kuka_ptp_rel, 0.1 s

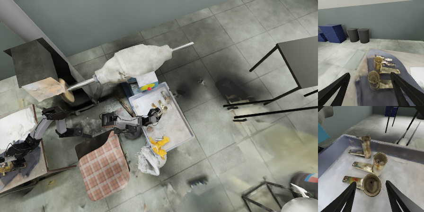R joints -89 72 27 8 -36 -23, 113 -568 12, 61 -62 -49, -72 -69 -3, 69. L joints 137 57 40 4 11 4, -247 515 170, -57 78 -23, 81 59 -3, 92. Camera -254 -538 1336, 30 -3 -95, -7 -100 1

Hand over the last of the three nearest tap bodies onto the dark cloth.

R: PTP_REL {A1 0.11, A2 0.94, A3 -0.20, A4 0.87, A5 0.04, A6 0.02}
R: GRIP(69.7)
L: GRIP(91.7)
